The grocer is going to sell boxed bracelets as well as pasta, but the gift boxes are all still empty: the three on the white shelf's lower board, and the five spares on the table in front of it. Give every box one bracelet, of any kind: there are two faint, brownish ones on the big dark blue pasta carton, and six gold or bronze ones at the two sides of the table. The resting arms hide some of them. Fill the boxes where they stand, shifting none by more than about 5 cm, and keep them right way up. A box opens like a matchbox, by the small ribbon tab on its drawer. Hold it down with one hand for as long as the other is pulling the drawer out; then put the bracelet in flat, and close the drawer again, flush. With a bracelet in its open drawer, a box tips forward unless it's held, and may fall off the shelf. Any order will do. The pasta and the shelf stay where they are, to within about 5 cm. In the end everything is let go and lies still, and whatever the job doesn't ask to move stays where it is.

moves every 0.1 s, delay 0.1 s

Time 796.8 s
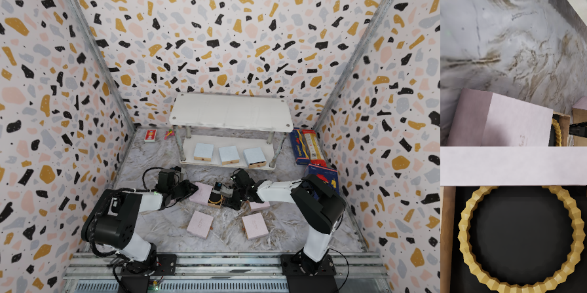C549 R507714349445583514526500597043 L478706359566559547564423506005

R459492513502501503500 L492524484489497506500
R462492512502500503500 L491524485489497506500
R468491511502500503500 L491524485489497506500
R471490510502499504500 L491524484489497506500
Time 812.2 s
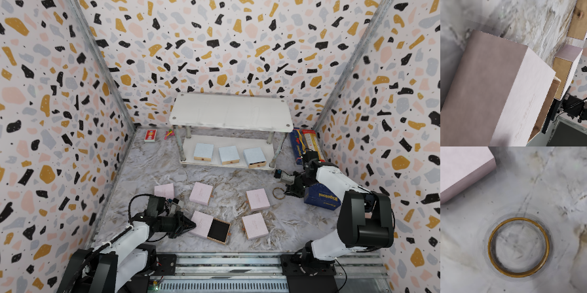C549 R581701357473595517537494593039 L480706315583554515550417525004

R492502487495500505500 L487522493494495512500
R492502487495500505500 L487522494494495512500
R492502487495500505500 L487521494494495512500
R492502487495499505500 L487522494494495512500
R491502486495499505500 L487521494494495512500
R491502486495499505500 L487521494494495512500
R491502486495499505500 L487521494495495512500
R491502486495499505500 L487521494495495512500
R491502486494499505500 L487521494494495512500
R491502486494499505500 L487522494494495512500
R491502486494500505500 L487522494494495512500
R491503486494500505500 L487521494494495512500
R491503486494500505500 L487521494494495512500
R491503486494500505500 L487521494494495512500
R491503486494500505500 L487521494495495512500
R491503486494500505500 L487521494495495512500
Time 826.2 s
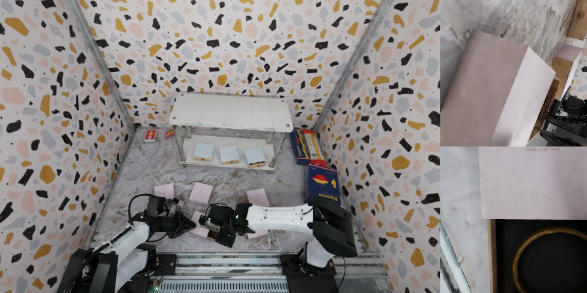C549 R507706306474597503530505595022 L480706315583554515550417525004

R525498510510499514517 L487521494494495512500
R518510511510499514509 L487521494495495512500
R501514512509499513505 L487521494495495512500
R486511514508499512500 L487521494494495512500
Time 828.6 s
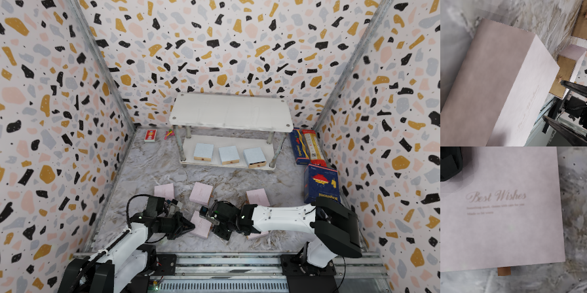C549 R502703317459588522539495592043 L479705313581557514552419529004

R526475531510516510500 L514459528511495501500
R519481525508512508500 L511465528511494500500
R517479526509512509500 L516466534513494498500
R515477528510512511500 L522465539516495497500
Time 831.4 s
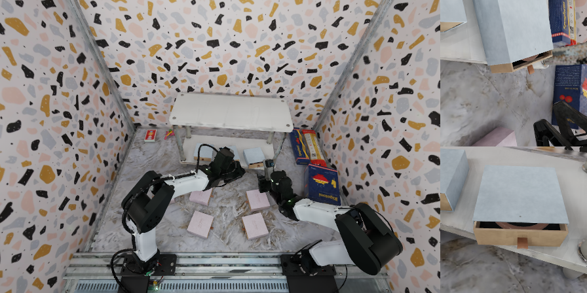C549 R554690373482547586597496523043 L533686372569556545565424496004

R499481512508500505500 L520474524510501495500
R497479510508499504500 L518476522509501495500
R497482508506500504500 L515478519508501495500
R498484507505500503500 L513479517508501495500
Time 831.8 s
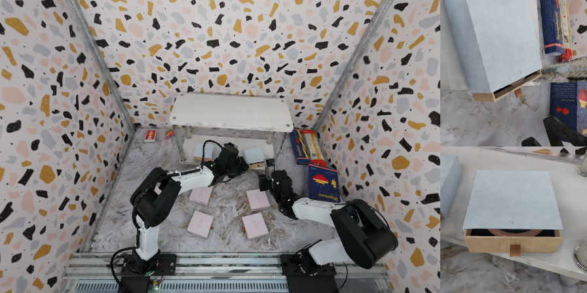C549 R555690375482545588598497522043 L538685377569554547564424493004

R498484507505500503500 L512479516507501495500
R498484507505500503500 L512478516507501495500
R498484507505500503500 L512477517507500495500
R498485507505500503500 L511478516507500495500
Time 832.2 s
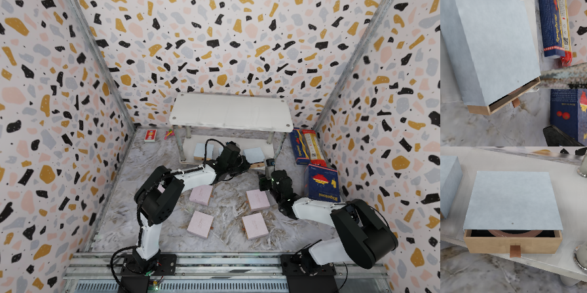C549 R555690375482544588598497522043 L539685380570554548565424491004

R498484507505500503500 L508479514507500495500
R498485507505500503500 L507480511506500495500
R498485507505500503500 L506479511506501495500
R498485507505500503500 L507479511506501495500
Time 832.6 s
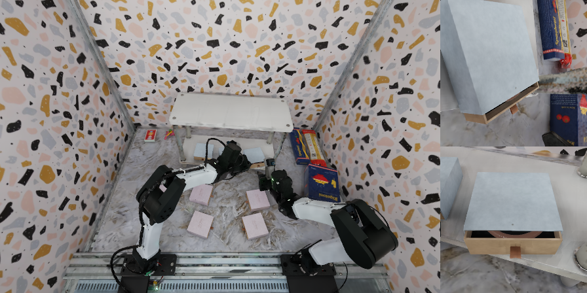C549 R555690375482544588598497521043 L540685381569554548565424491004

R498486507505500502500 L507479510506501495500
R498487506504499502500 L507479510506500495500
R499487506504500502500 L506478510506500495500
R499487506504500502500 L506478510506500495500
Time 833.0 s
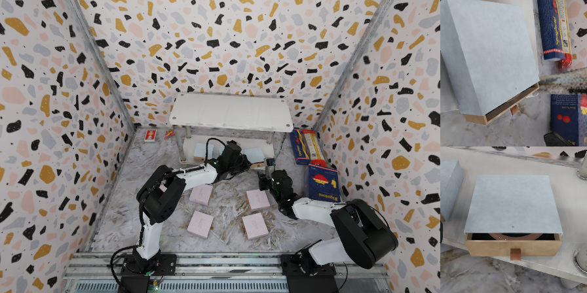C549 R555689375482543588598498521043 L540685381569554548565425491004

R499487506504500502500 L507478510506501495500
R499487506504500502500 L507478510506501495500
R499487506504500502500 L507478510506501495500
R499487506504500502500 L506478510506500494500
R498487506504499502500 L507479509506500494500
R498489505504499502500 L506480509505500495500
R498492502 L505481508505500495500
R499495501 L505481508505500495500
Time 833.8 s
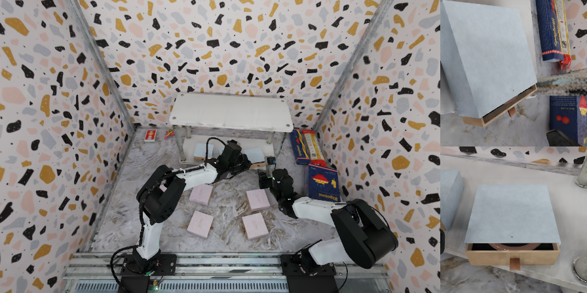C549 R554687376481541589598499521043 L540684382569553549565424490004

R499497500 L505483508505500495500
R499497500 L505483508505500495500
R499497500 L505483508505500495500
R499498500 L505483508505500495500
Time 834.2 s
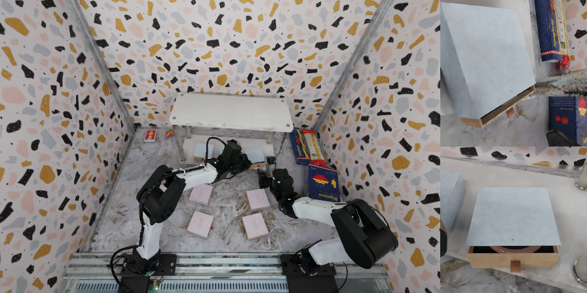C549 R554687377481540589598499521043 L541684382569553549565424490004

R499498500 L505483508505500495500
R499498500 L504484507504500496500
R499498500 L504488505503501497500
L502493502
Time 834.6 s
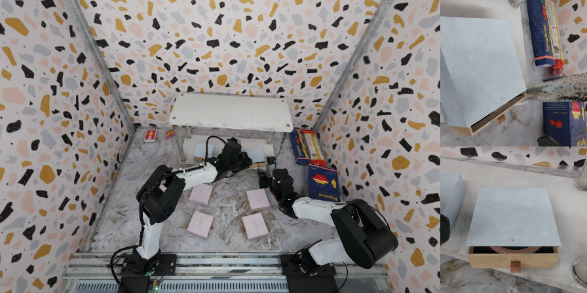C549 R554687377481540589598499521043 L541681383571550551563423488004

L501497500
hold
hold
L503503510
L506508520500502499500
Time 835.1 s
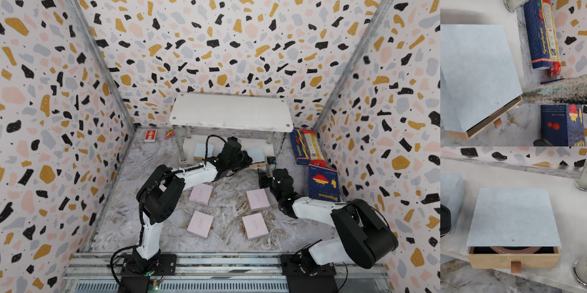C549 R554687377480540589598499522043 L541680384571549551562423487004

L507514530
L506519534
L506518529
L507515524500502500500
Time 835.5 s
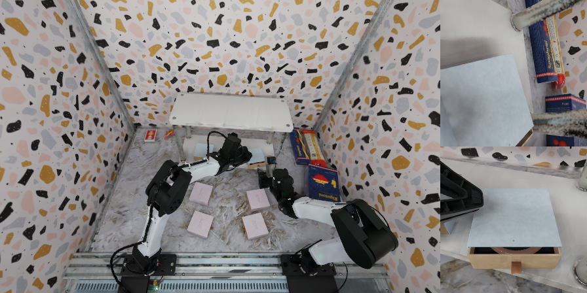C549 R554687377480540589598499522043 L543685397571547552562422487004

R499504503 L506513512501501500500
R497509506501500501500 L504514505501501499500
R496518510499499500500 L499525495496501503500
R496528512495499499500 L494535490492500506500
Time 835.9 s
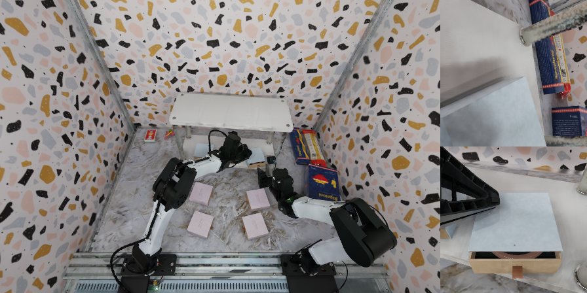C549 R553687378480539590598500522043 L544688401571547553561422486004

R497524515494500498500 L490547486488500509500
R498516518495500498500 L487556482486500512500
R498509517497500499500 L487552483487500511500
R499509515497500499500 L487552483487500511500
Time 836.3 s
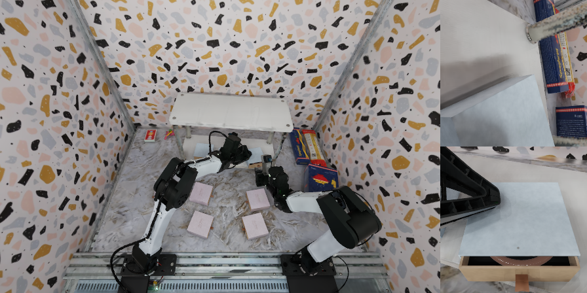C549 R552692383480542589597500522043 L544690401571548552562423487004

R499513511496500498500 L488551483487500511500
R499513510496500498500 L488551483487500511500
R500513509496500498500 L488551483487500511500
R500514509496500498500 L488551482487500511500
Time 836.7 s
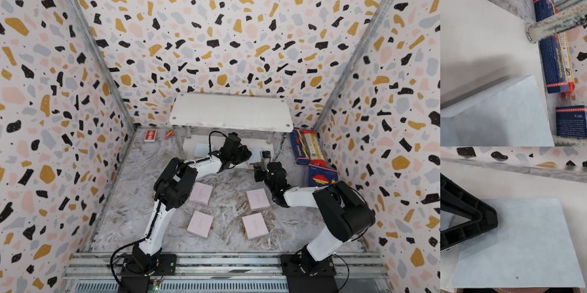C549 R551691387480541589598500522043 L544690401571548552562423487004

R500514508496500497500 L488551482487500511500
R500514508496500497500 L488550483487500510500
R501515507495500497500 L489551481486501511500
R501516507495500497500 L489551480486501511500
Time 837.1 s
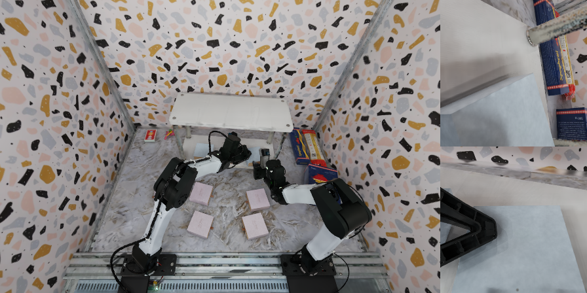C549 R550690390480540589598500522043 L543690402570547553562423487004

R502517504495500497500 L490551479486501511500
R503518502494500498500 L490551479486501511500
R503518500494500498500 L490551478485501511500
R503518500494500498500 L489551479485501511500
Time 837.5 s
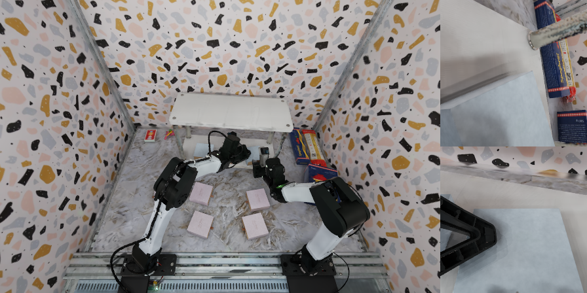C549 R550690392479540589597500522043 L543690402570547554562423487004

R503519499494501497500 L490551478485501511500
R503519499494501497500 L490551478485501511500
R504516490495501498500 L490551478485501511500
R504513481496500498500 L490551478485501511500
R508510467495500497500 L490551478485501511500
R512505456494501497500 L489549480486501510500
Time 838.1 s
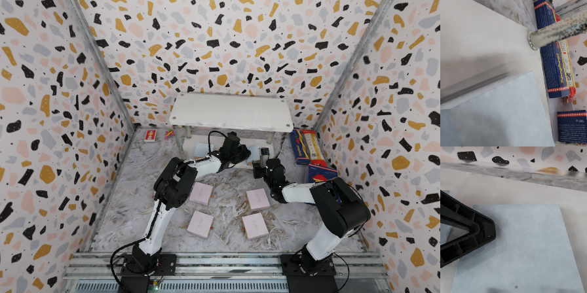C549 R550691390480541589597500522043 L543690402570547554562423487004

R509501466495501497500 L489549480486501510500
R508498471495502497500 L489549480486501511500
R509502473493502496500 L489549480485501511500
R510505470492502495500 L489549480485501511500
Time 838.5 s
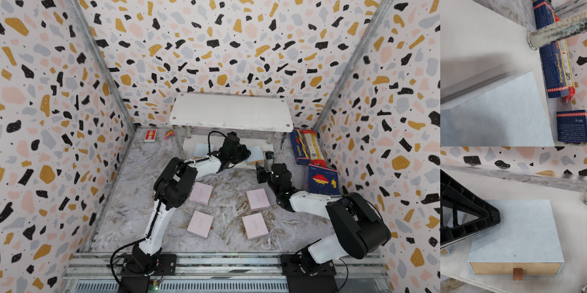C549 R553684380479539590597499523043 L543690402570546554562423486004

R508509476492502496500 L489549480485501511500
R507511483493502497500 L489549480485501511500
R506515486493502497500 L489549480485501511500
R505511487495502498500 L489549480485501511500
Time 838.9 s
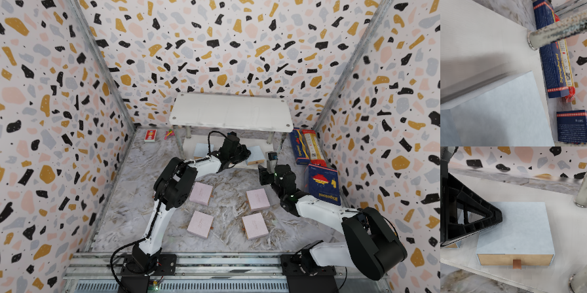C549 R554679377479539590597499523043 L543690402570546554562423486004

R504507488496501499500 L490549479485501511500
R503508489497501499500 L490549479485501511500
R503509489496501499500 L489549480486501511500
R503510490496501499500 L489549480485501511500
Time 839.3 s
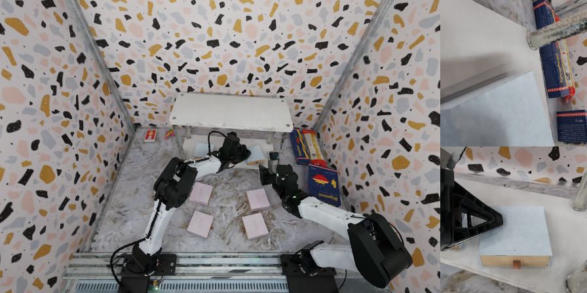C549 R554676376479537590597499523043 L543690402570546554562423486004

R503509490496501499500 L489549480485501511500
R503511491496501499500 L489549480485501511500
R503514492495501498500 L489549480485501511500
R502516492495501498500 L489549480485501511500
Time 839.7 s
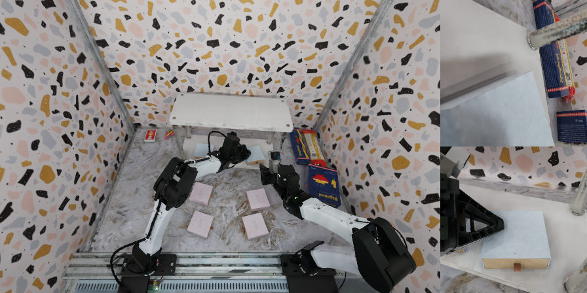C549 R554674375478535591597500524043 L543690402570546554562423486004

R502517492494501498500 L490549479485501511500
R502517493495501498500 L490549479486501511500
R503516493495502498500 L489549480486501511500
R503516493495502498500 L489549480485501511500
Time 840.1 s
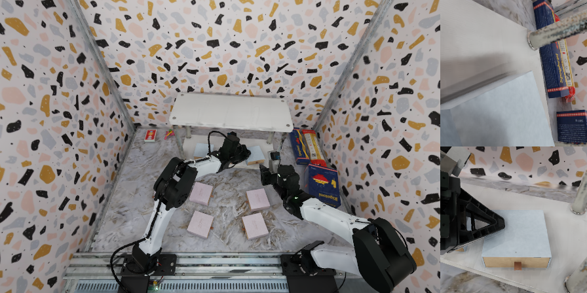C549 R554674375478536591597500524043 L543690402570546554562423486004

R503516493495502498500 L489549480485501511500
R503516494495502498500 L489549480485501511500
R503516494495502498500 L489549480485501511500
R503516494495502499500 L489549480485501511500
R503516494495502499500 L489549479485501511500
R503516494495501499500 L489549479485501511500
R503516494495501498500 L489549480485501511500
R503516494495501498500 L489549480485501511500
R503516494495501498500 L490549479485501511500
R503516494495501498500 L490549479485501511500
R503516494495501498500 L489549480485501511500
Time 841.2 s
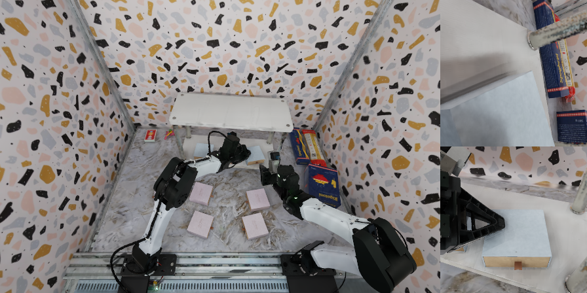C549 R554674374478536591597500523043 L543690402570546554562423486004

R503514494496501499500 L489549480485501511500
R502511496497501499500 L489549480485501511500
R501505498 L489549480485501511500
L489549480486501511500
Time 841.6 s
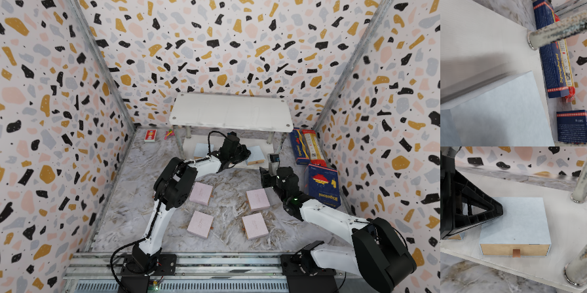C549 R554678373479540589597499523043 L543690402570546554562423486004

L489549479485501511500
R504502496498501500507 L492535485489501508500
R508502492497501499507 L495521491493500505500
R509502491497501499500 L496516493495500504500
R511500491498501499507 L498502490496501503500
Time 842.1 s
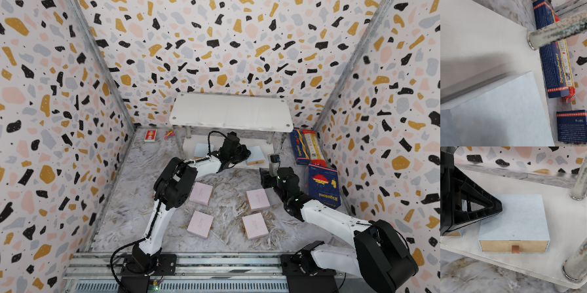C549 R555677372479541589597499523049 L543690402570546554562423486004

R511500491498500499507 L500488488497501502500
R510501492 L500481488498501502500
R510499492499500500508 L497473477498500501500
R509499491499499500507 L495465465
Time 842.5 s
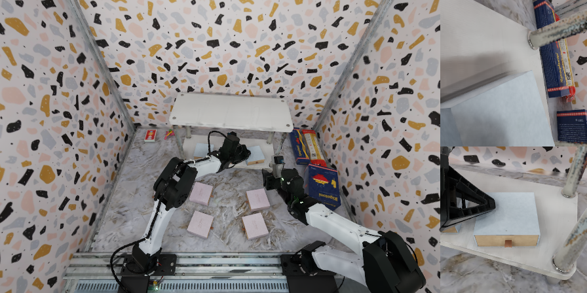C549 R558676369481540589598499522059 L542690401570548553563423487004

R508499492 L495461461500500499500
R508497493499499499507 L492457461502500497500
R507497494500499499507 L488453464504499495500
R508496494 L482449465506498494500
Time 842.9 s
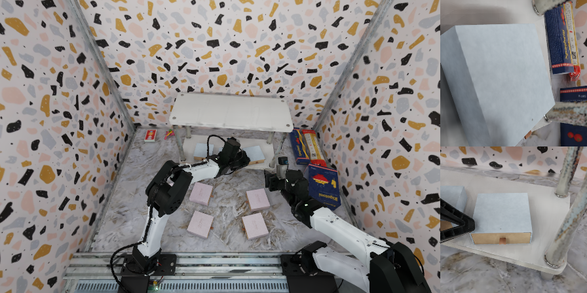C549 R561674367481540590598500521067 L540690389568554549566425490004

R506498495 L489447479507498493500
R503501497 L486446483508499492536
R501504499 L481449484507499492536
R500504499 L475455480505499494519
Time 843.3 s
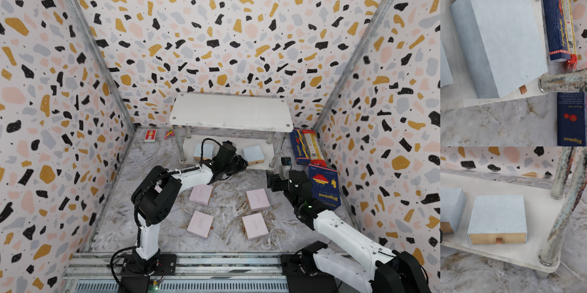C549 R562672366481539590598500520068 L534686380568555549567426491030

R500503500 L479453483506499493500
R501503500 L482453489506499493531
R500502500 L483459491506499493531
R500502500 L486464492505499494516
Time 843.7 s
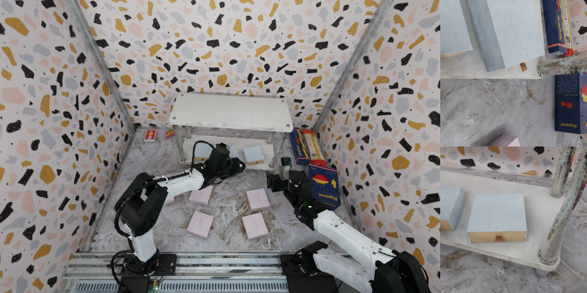C549 R563672366481540590598500520068 L527681374568554550566426491062

R500502500 L489466492505500494500
R500502500 L492465493506500494500
R500502500 L492465494506500494500
L492465495506500494500
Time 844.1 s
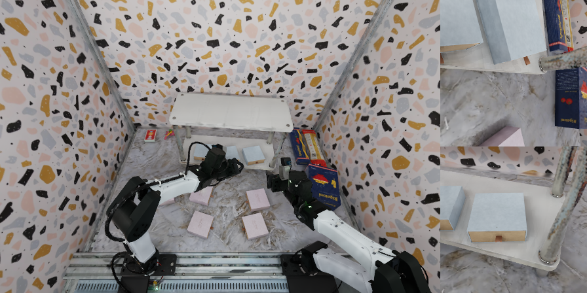C549 R562672366481540590598499521068 L524680371567554550566426491070

R501502500 L492465496506500494500
L493466496506500494500
L495467496506501494500
L497468497506501494500
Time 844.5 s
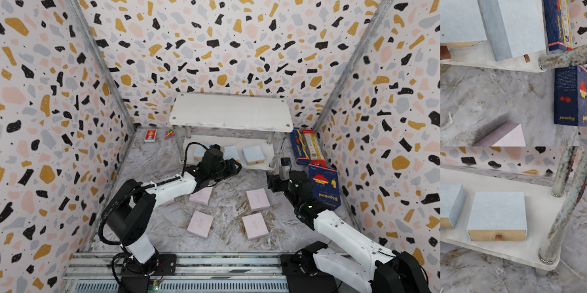C549 R563673366481540590598499522068 L522679370567554551566425492070

L499469499506501494500
L499470499506501495500
L499470499506501495500
L499469500506500494500
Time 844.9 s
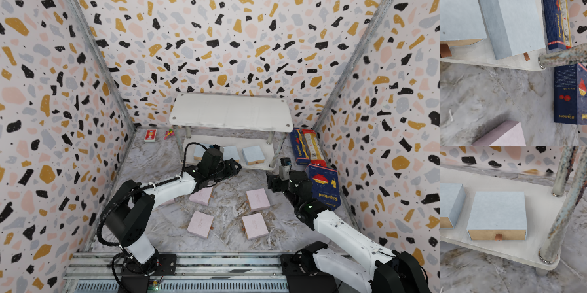C549 R563673366481540589598499522068 L521678369567554550566425492070

L500468500506500494500
L500468500506500494500
L500468500507500494500
L500468500507500494500
L500468500507500494500
L500468500507500494500
L500468500507500494500
L500471501506500494500
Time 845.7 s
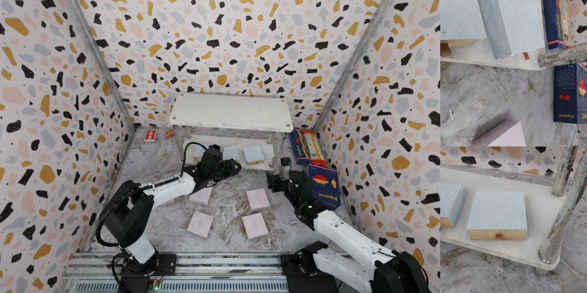C549 R563673366481540589598499522068 L521677369568553551566425491070

L501480501504500496500
L501490502502500497500
L501495502
L501496502
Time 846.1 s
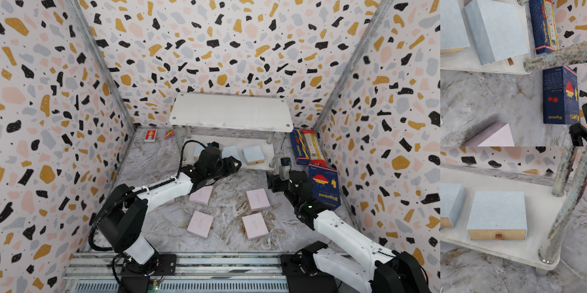C549 R563673366481540589598499522068 L521672369570549553563423488070

L501496502
L501496502
L501495502
L501495502
L501496502
L501496502
L501496501
L501496501
L501496501
L501496501
L501496501
L501497501
L501497501
L501498501
hold
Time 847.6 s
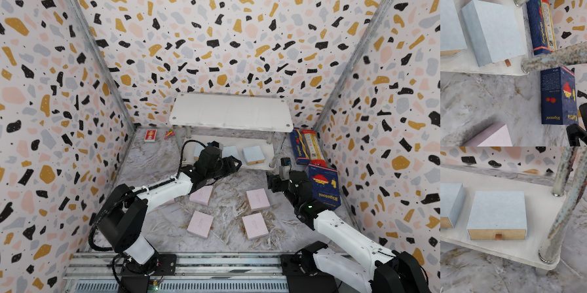C549 R563673366481540589598499522068 L521671369570548553563423487070

hold
hold
hold
hold
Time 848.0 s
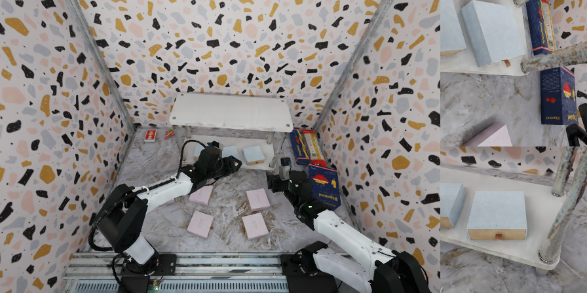C549 R563673366481540589598499522068 L521671369570548553563423487070

done
